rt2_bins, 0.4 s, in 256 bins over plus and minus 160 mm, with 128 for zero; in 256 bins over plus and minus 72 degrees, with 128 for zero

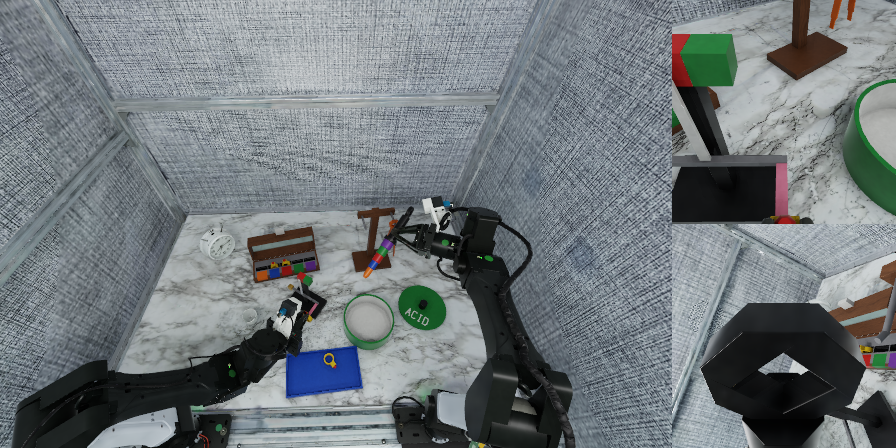R 359 -222 318, 46 88 -14, 35 -32 -88, 20. L 237 24 127, 78 -52 -35, -56 -83 1, 12. Camera -61 -66 846, 66 -1 -76, -3 -100 -1

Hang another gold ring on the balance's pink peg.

0 128 128 128 128 128 128 255 141 120 124 127 127 128 255
